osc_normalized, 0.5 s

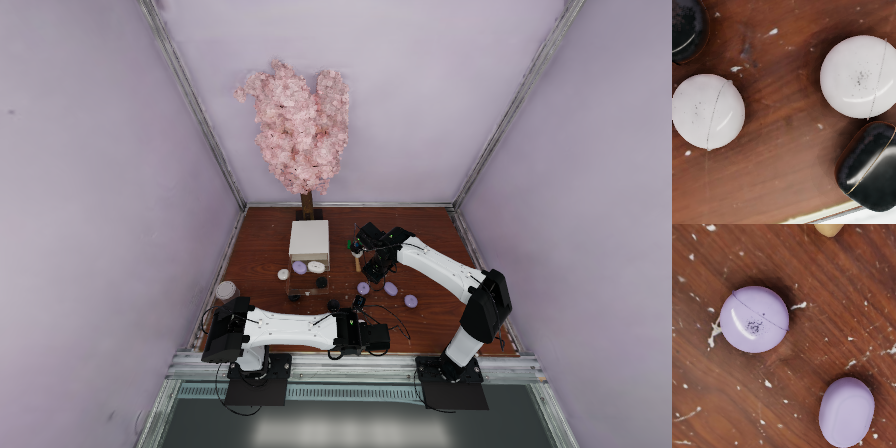R 264 -76 150, 13 5 -99, 73 -68 7, 45. L 77 27 114, 33 -1 -94, -37 -92 -12, 60. Camera -116 50 876, 64 2 -77, 1 -100 -1

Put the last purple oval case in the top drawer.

[-0.014, -0.283, -0.184, 0.032, 0.039, -0.144, 0.01, -0.053, -0.108, -0.116, 0.010, 0.105, -0.200, -0.40]
